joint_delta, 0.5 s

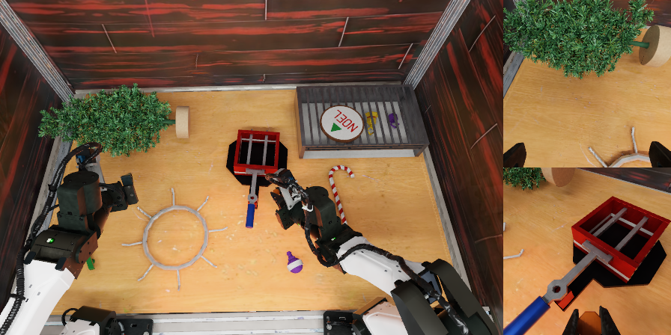R joints 33 80 25 26 -7 -3, 319 -105 111, 70 52 -49, 59 -81 -1, 17. L joints -10 56 43 -24 -16 -12, 317 289 217, 81 13 -58, 16 -99 0, 91. Camera -20 -46 924, 46 0 -89, -2 -100 -2

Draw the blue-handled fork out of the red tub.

R248474334729231412483 L359570550421436401500
